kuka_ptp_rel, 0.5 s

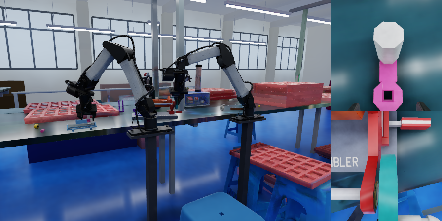R joints 72 122 105 -72 22 88, 190 67 109, 36 -9 -93, -28 -96 -2, 10. L joints 44 114 69 -25 24 48, 348 555 24, 51 -7 -86, -14 -99 0, 51. Camera -882 649 288, 89 -42 -18, -43 -90 0

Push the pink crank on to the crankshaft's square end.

R: GRIP(0.0)
L: PTP_REL {A1 -0.55, A2 1.12, A3 0.05, A4 0.80, A5 -0.10, A6 -0.13}
L: GRIP(51.3)
